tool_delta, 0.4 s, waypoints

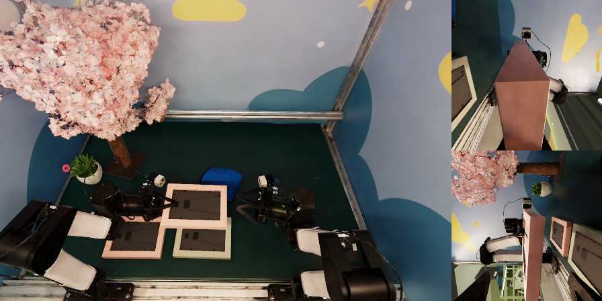R 52 692 362, -97 2 23, 2 100 1, 84. L -163 693 353, 100 0 -1, 0 -100 2, 18. Camera 868, 0 77 64, 100 0 0

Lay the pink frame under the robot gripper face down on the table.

R499459505486488457498 L499500500500500500482
